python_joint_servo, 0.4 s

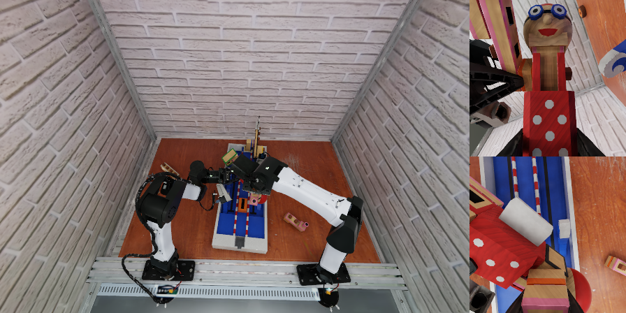R joints 51 103 104 -77 24 63, 275 -35 223, 45 -5 -89, -17 -98 -3, 31. L joints -19 110 46 74 72 108, 328 28 201, 0 -100 5, 46 -5 -89, 46. Camera -118 50 890, 63 1 -78, 2 -100 1
right.servo_j([0.887, 1.805, 1.818, -1.346, 0.420, 1.094])
right.gripper.move(0.031)
left.servo_j([-0.324, 1.911, 0.810, 1.283, 1.249, 1.890])
left.gripper.move(0.046)

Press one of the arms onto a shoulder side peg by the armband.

right.servo_j([0.885, 1.785, 1.822, -1.356, 0.401, 1.086])
right.gripper.move(0.000)
left.servo_j([-0.326, 1.905, 0.814, 1.259, 1.256, 1.892])
left.gripper.move(0.000)
